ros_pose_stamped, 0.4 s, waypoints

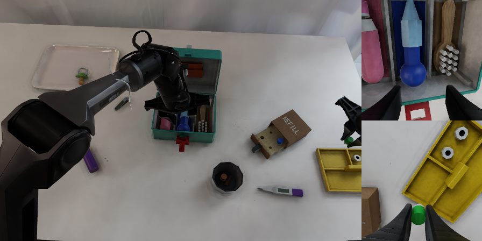R 308 -396 110, 2 -2 -100, -85 -53 -1, 14. L 363 16 84, -5 -24 -97, -2 -97 24, 46. Camera 6 10 693, 50 2 -87, 5 -100 1
right_pose: {position: {x: 0.3079, y: -0.3964, z: 0.1100}, orientation: {x: 0.873, y: -0.487, z: 0.012, w: 0.003}}
right_gripper: {position: 0.0137}
left_pose: {position: {x: 0.3626, y: 0.0164, z: 0.0844}, orientation: {x: 0.992, y: -0.015, z: -0.023, w: 0.123}}
left_gripper: {position: 0.0457}

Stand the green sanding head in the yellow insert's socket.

right_pose: {position: {x: 0.3023, y: -0.4531, z: 0.0846}, orientation: {x: 0.875, y: -0.485, z: 0.005, w: 0.002}}
right_gripper: {position: 0.0000}
left_pose: {position: {x: 0.3628, y: 0.0163, z: 0.0845}, orientation: {x: 0.992, y: -0.015, z: -0.023, w: 0.123}}
left_gripper: {position: 0.0449}
